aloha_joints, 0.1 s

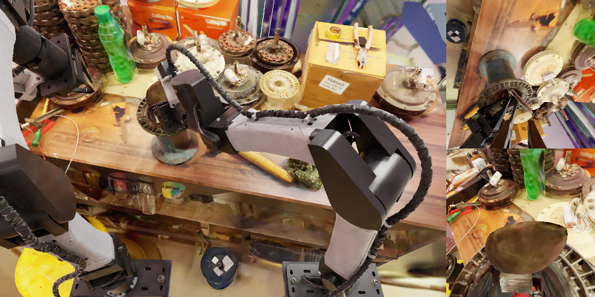R joints 48 104 67 11 2 11, 362 158 167, 63 64 -44, 65 -75 -15, 47. L joints 19 90 105 -87 18 -89, 311 284 281, 38 -19 -91, 90 30 31, 18. Camera -102 11 686, 55 0 -84, 1 -100 1
[0.335, 1.566, 1.831, -1.523, 0.315, -1.552, 0.19, 0.835, 1.809, 1.163, 0.189, 0.035, 0.190, 0.51]

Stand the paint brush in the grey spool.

[0.335, 1.566, 1.831, -1.523, 0.315, -1.552, 0.19, 0.834, 1.778, 1.145, 0.166, 0.036, 0.189, 0.51]
